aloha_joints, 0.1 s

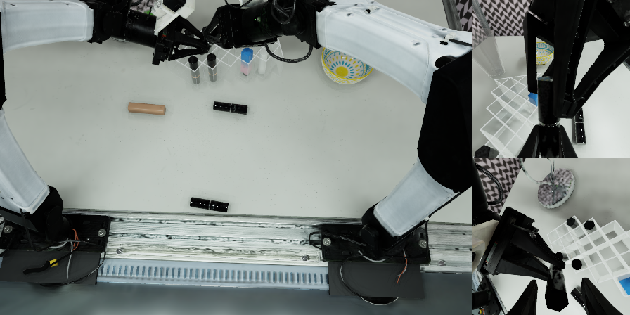R joints 33 96 72 -21 -24 19, 347 3 170, 33 68 -65, 49 -71 -50, 47. L joints -18 106 64 -8 63 46, 348 37 136, 0 -94 -34, -100 0 0, 19. Camera -118 -41 699, 38 1 -92, 4 -100 1
[-0.310, 1.842, 1.119, -0.135, 1.106, 0.809, 0.21, 0.576, 1.672, 1.258, -0.370, -0.419, 0.337, 0.51]

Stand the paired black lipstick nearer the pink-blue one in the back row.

[-0.310, 1.842, 1.119, -0.135, 1.104, 0.809, 0.06, 0.575, 1.666, 1.256, -0.370, -0.425, 0.337, 0.52]
